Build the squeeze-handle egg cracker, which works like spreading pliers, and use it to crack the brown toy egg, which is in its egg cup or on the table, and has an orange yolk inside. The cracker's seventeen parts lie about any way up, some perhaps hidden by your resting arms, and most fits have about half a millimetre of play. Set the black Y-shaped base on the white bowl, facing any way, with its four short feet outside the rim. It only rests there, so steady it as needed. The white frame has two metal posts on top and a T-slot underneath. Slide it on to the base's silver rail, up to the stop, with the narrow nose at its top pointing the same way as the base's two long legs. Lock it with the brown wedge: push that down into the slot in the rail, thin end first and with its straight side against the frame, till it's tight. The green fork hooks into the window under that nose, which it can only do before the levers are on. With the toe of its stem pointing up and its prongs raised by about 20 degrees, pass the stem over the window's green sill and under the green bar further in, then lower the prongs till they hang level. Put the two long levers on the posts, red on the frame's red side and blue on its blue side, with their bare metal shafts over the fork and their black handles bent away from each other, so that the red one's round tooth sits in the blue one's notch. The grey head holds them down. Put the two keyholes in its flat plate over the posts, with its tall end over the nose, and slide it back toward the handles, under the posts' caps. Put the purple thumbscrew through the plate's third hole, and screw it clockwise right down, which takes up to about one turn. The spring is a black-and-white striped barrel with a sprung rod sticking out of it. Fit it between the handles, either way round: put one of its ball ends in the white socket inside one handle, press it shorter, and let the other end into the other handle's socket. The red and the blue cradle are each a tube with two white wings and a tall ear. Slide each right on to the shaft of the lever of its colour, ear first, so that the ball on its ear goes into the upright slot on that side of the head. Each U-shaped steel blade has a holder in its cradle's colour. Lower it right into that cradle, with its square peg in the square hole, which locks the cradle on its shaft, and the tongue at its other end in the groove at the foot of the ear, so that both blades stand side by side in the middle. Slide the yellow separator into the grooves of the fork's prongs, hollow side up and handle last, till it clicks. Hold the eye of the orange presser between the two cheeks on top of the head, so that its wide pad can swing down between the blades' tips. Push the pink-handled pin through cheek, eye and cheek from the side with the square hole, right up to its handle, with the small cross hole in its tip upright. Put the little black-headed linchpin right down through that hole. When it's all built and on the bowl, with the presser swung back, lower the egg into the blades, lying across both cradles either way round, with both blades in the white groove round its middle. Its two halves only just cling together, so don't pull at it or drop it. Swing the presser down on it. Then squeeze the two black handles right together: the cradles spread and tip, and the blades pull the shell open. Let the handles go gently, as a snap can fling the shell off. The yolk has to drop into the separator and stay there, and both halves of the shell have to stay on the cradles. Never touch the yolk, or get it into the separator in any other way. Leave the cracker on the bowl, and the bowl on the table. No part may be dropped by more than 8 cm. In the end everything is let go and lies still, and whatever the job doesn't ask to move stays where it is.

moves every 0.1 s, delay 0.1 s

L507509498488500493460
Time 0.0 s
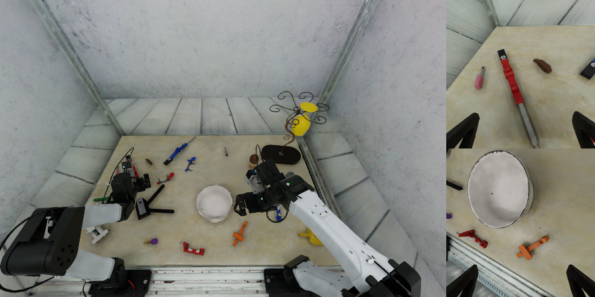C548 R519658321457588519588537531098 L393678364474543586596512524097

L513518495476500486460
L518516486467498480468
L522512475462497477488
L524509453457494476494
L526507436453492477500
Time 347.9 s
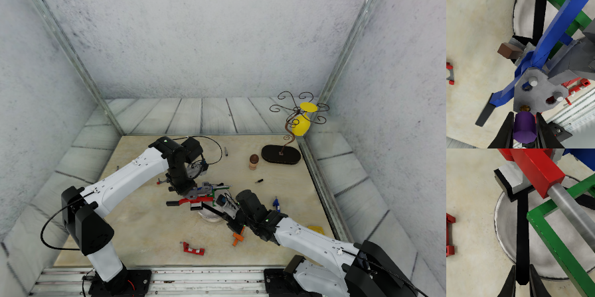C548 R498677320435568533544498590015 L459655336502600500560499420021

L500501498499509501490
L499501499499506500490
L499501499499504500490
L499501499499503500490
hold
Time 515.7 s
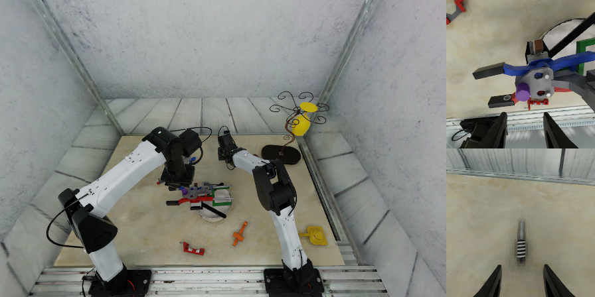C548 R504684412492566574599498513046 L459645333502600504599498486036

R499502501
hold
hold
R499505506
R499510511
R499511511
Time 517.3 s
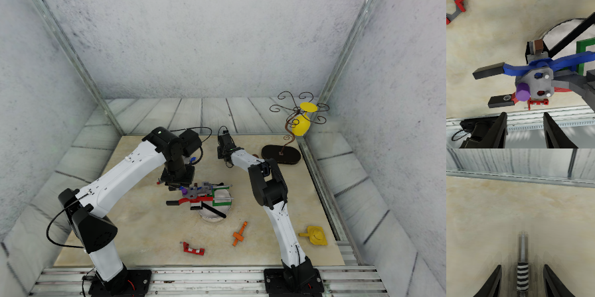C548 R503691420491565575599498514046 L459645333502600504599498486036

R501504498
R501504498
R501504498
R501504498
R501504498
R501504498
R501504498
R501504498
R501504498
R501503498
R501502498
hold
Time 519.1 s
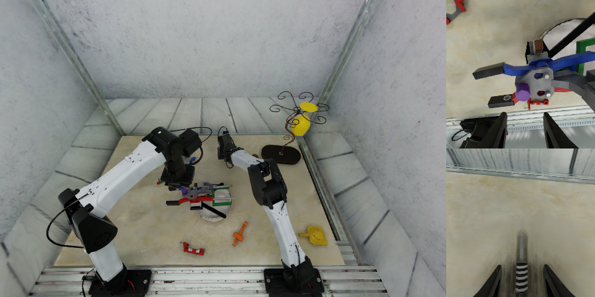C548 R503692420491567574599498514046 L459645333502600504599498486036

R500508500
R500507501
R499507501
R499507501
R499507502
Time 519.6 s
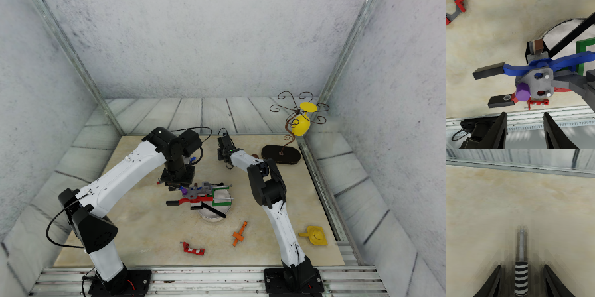C548 R504695420491567573599497514046 L459645333502600504599498486036

R500510501
R500509500
R500509499
R501509498
R501509498
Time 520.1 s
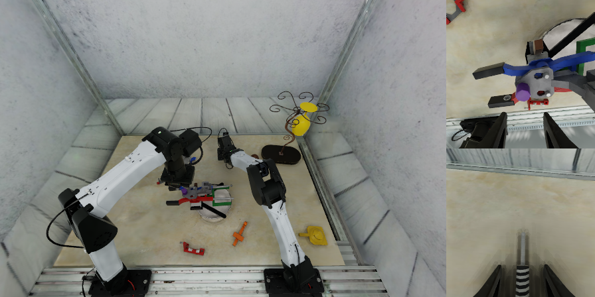C548 R503695421491566575599498514046 L459645333502600504599498486036

R501509498
R501509498
R501509498
R501509498
R501509497
R501509496
R500500500500500500500
hold
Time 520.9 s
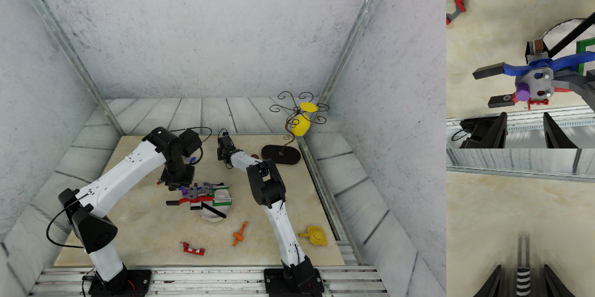C548 R503695421491565576599498514046 L459645333502600504599498486036

hold
hold
R500500500500500500460
R500500500500500500460
R500501499500500500475
R500500499500500500489
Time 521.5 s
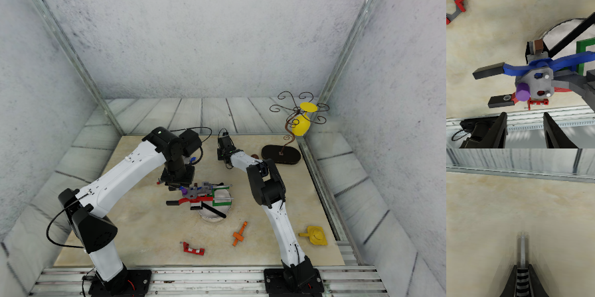C548 R503695422490565576599498514012 L459645333502600504599498486036

R501500499500500500489
R501500499500500500489
hold
hold
hold
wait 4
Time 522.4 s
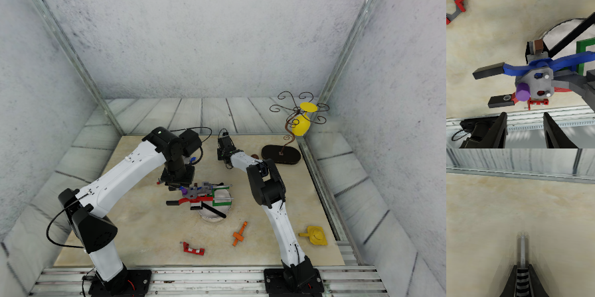C548 R503695422490564576599499514012 L459645333502600504599498486036

R501501498
R501501498
R501501498
R501501498
R501501498
R501501498
R501501498
R501501498
R501501498
R501501498
R501501498
R501501498
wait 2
R501486498
R501472498
R498453498501500500490
R493434501505500502490
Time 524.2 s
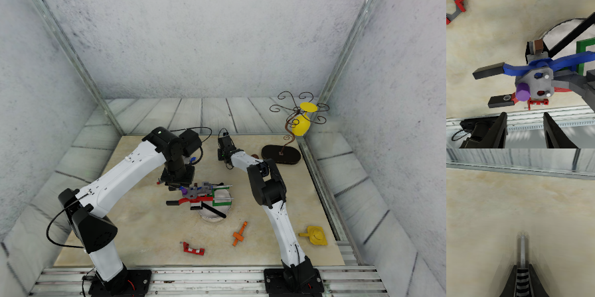C548 R504695420491567573599497514012 L459645333502600504599498486036

R483407505514500507490
R475383509523501512490
R471366508529501515490
R467363502531501516490
R469370496530501517490
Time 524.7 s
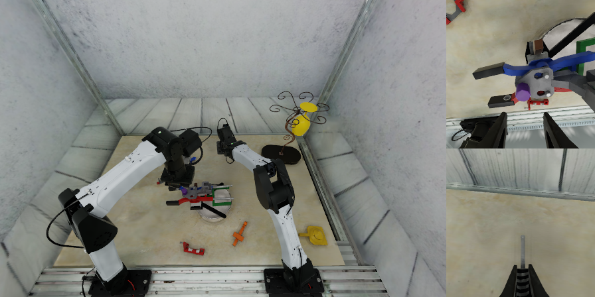C548 R501672416489563577599500514012 L459645333502600504599498486036

R474377493530502518490
R479380488529502519490
R482378485529503520490
R482373479530502522490
R482371474530501524490
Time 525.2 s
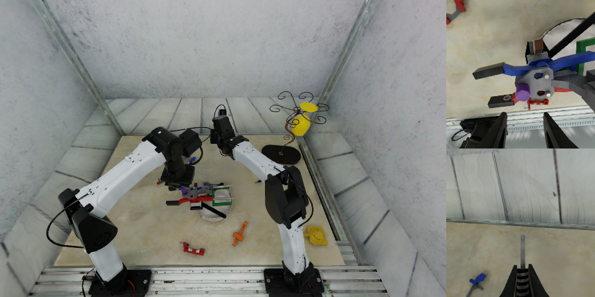C548 R494640409481543588598510516012 L459645333502600504599498486036

R483373467530499525490
R483375463529498526490
R483379458528497528490
R484381454527495529490
R483385448526493530490
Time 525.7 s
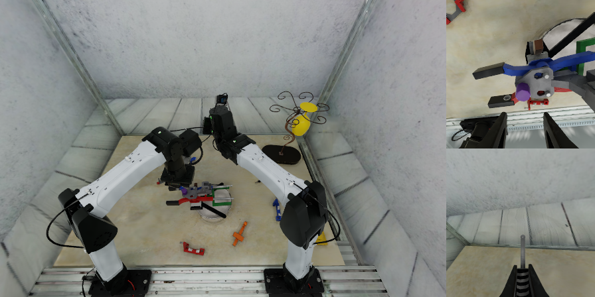C548 R486607395471518594594525524012 L459645333502600504599498486036

R483387443525491532490
R483390438524488533490
R484393434523486534490
R485397429522484534490
R483400423521480535490
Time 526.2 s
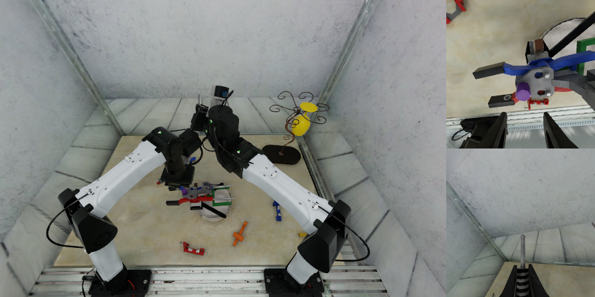C548 R478581375458493590581543541012 L459645333502600503599498486036

R485407418519477534490
R488411416517476533490
R487422411515473530490
R486430408513471528490
R483449408509469521490
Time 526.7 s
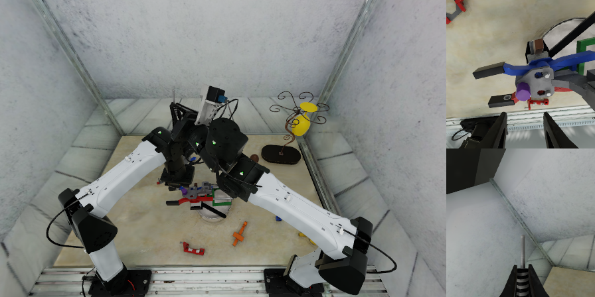C548 R467562346439470573552555565012 L459645333502600503599498486036

R480463410507468515490
R478482414505469507490
R477494418504470502490
R478508423504471497490
R479517427503473493490
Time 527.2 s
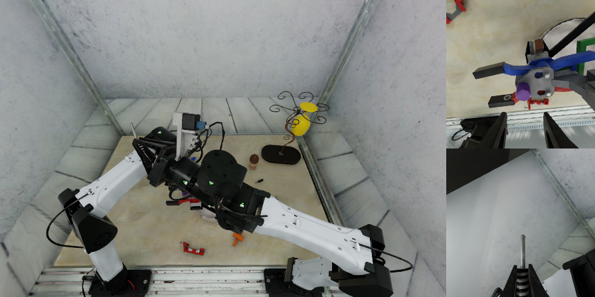C548 R453565315416470545523556580012 L459645333502600503599498486036

R482525430503474490490
R485528430503475488490
R491533432504475487490
R494536433504475486490
R498547438504476483490
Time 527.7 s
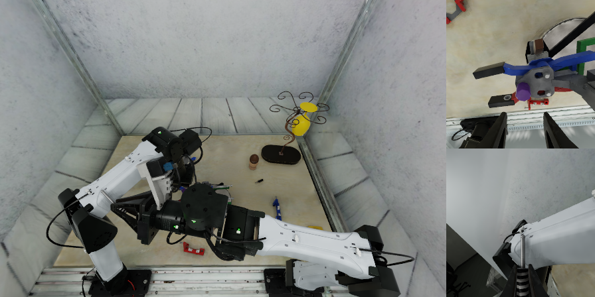C548 R443584289402492515509554584012 L459645333502600503599498486036

R499557442504477481490
R503566451505481478490
R506571462506485476490
R509562488509494478490
R510557507512499480490
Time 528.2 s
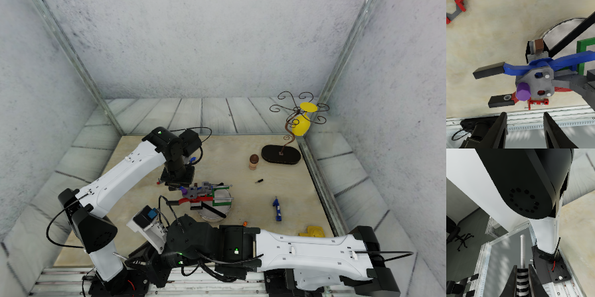C548 R445616272404529493509550586012 L459645333502600503599498486036

R507551532521504481490
R505546551530507482490
R497540566535509482490
R491536571536509482490
R473534564528507485490
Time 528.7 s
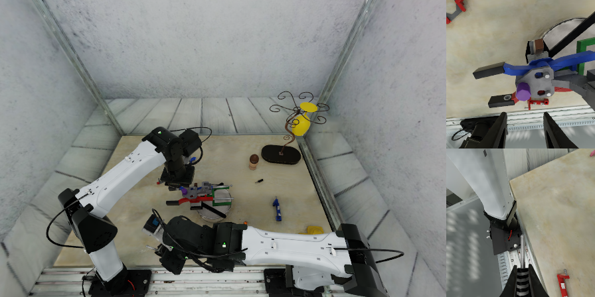C548 R450644285422561509527521594012 L459645333502600503599498486036

R456526559520506490490
R437521545511504500490
R426520533504503507490
R422524519503499513490
R418524512503496518490
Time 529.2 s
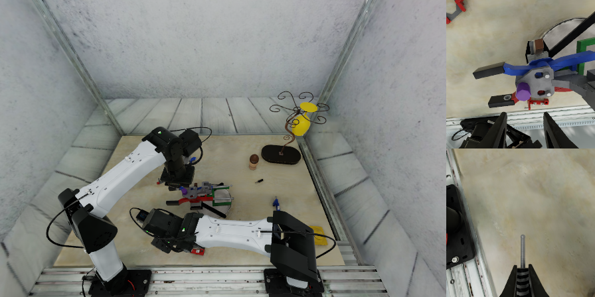C548 R438670302440577522534500594012 L459645333502600503599498486036

R422528503506492520490
R423531496509488521490
R438508496509490521490
R449484495507492520490
R459464497506494519490
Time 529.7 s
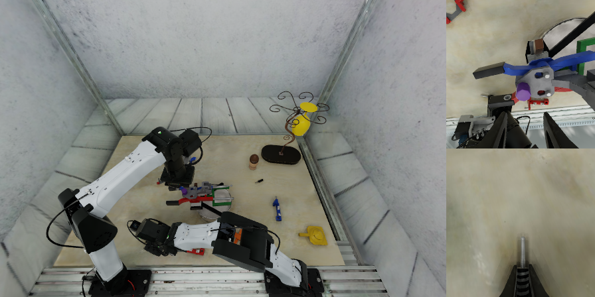C548 R423695304437575520529498596012 L459645333502600503599498486036

R466466498504496516490
R469469499504497515490
R470470499503497515490
R470470499503497514490
R471471499503498514490
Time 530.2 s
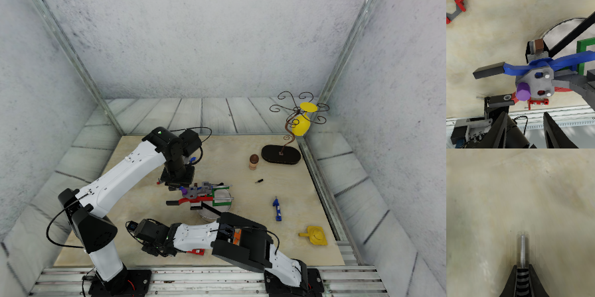C548 R421693303434572520527498596012 L459645333502600503599498486036

R472471499503498514490
R472471499503498514490
R472472499503498513490
R473472499503498513490
R473472499503498513490
R473472499503498513490
R473472499503498513490
R473472499503498513490
R475474499503498512490
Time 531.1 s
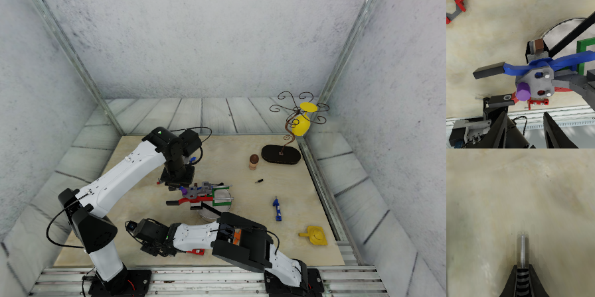C548 R419691303432571520526498596012 L459645333502600503599498486036

R481481499502498510490
R488490500501499506490
R493495501501500504490
R494496501501500503490
R494496501501500503490
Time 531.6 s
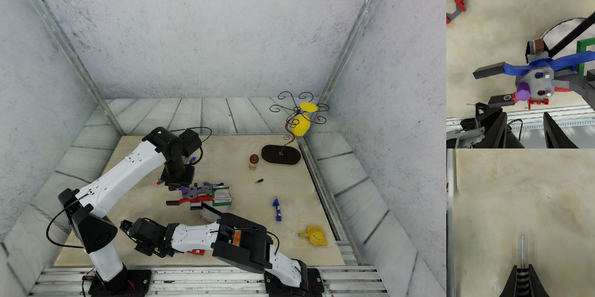C548 R415687303427566520525498597012 L459645333502600503599498486036

R494496501501500503490
R494496501501500503490
R494496501501500503490
R495497501501500503490
R496499501
R498504501
R498509501
R499512500
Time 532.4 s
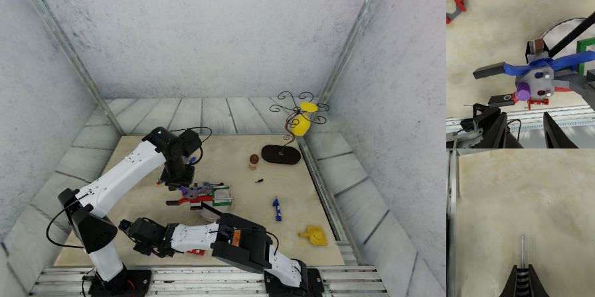C548 R414686303425563520525498597012 L459645333502600503599498486036

R500513500
R500512500
R500511500
R501511500500500501490
R502510500
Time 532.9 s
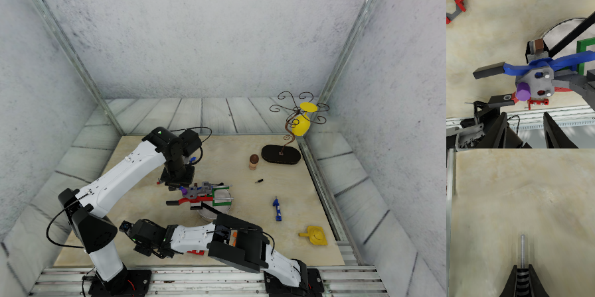C548 R413689303425563520525498597012 L459645333502600503599498486036

R503508500
R505508500
R506510500
R507511499
R507511499499500497490
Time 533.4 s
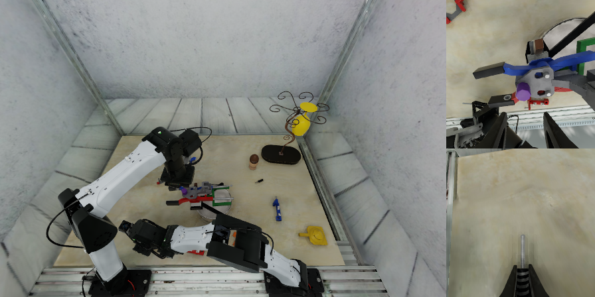C548 R412688303423561521525498597012 L459645333502600503599498486036

R507511499499500497490
R507511499499500497490
R507511499499500497490
R507511499499500497490
R507511499499500497490
R505508500
R503505500
R501502501
hold
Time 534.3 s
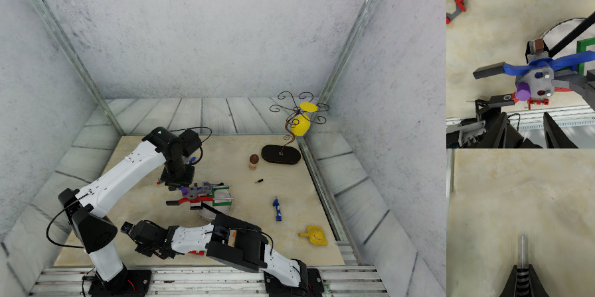C548 R413691303425562520524498597012 L459645333502600503599498486036

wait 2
R501504501
R501507501
R501509501
R500509501
R499508502
R498506502
R500500500500500500490
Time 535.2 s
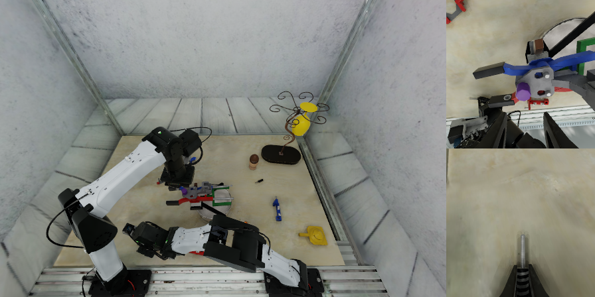C548 R413695303425564520524498597012 L459645333502600503599498486036

R500500500
hold
hold
R501500500500500500521
R501500500500500500521
R501501500500500500517
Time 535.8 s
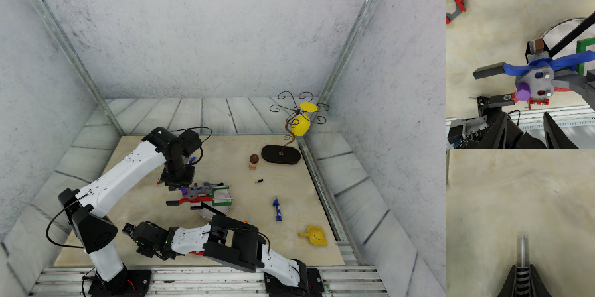C548 R413695303425563520524498597023 L459645333502600503599498486036

hold
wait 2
R511491498 L478496494502514504510
R521481495 L456492489505529508510
R529473493 L437490483507541512506
R531466492 L430484484510548513500
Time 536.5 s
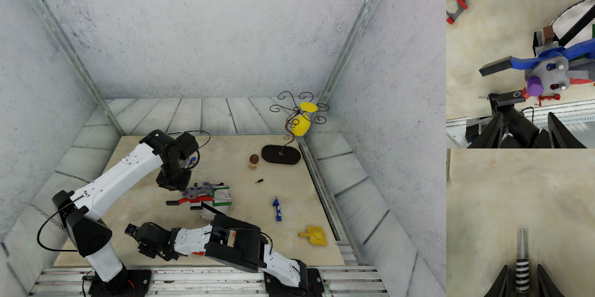C548 R417695302425564520524498597032 L452646330497600501596503472045

R526465487501503503500 L433487484510552515500
R523468481502506506500 L437495484508554517500
R521476469500504504500 L441505484504554518500
R518480462497503501500 L444509485502554519500
R513466460499508502500 L455520486499554516500
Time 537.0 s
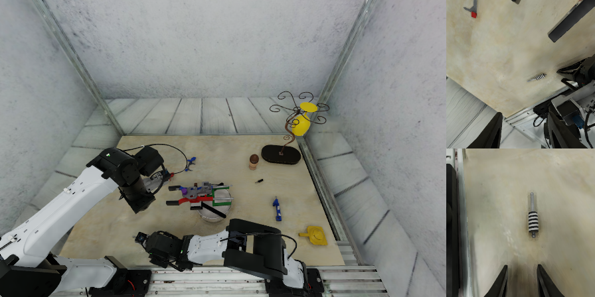C548 R430692292428567519524498597032 L423643318482598508562518424046

R512453460502514502500 L465529486496554513500
R510435460497512507500 L486540492494545501500
R509424464492509511500 L504547501494535491500
R512413475487508513500 L515543509499533494500
R517408481485507513500 L520538514506535500500
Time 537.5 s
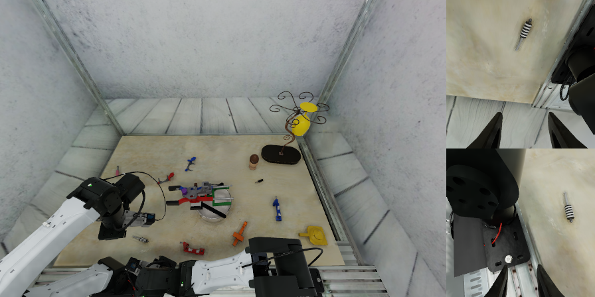C548 R433677272426565517526504596032 L408657301471595495512498401046

R525408488486507512500 L529535516508534495500
R531410492487506510500 L536535517505530489500
R538427513489513506500 L538538524507520487500
R542442533491521502500 L538542529509513488500
R547466554492530497500 L535533532512507487500
